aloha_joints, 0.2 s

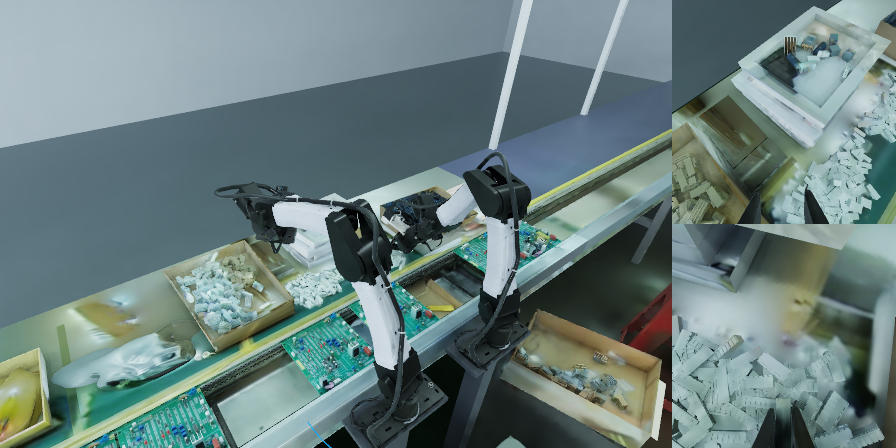R joints -13 105 47 9 -18 -25, 428 -201 32, 69 17 -70, 31 -95 7, 10. L joints 12 113 98 -43 39 44, 498 154 187, 54 -52 -67, -70 -72 0, 27. Camera -310 550 824, 67 -48 -56, -58 -82 0
[0.204, 1.977, 1.707, -0.743, 0.672, 0.773, 0.30, -0.225, 1.830, 0.827, 0.160, -0.314, -0.443, 0.11]

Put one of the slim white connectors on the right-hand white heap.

[0.204, 1.977, 1.707, -0.743, 0.672, 0.773, 0.30, -0.225, 1.830, 0.827, 0.160, -0.315, -0.443, 0.24]
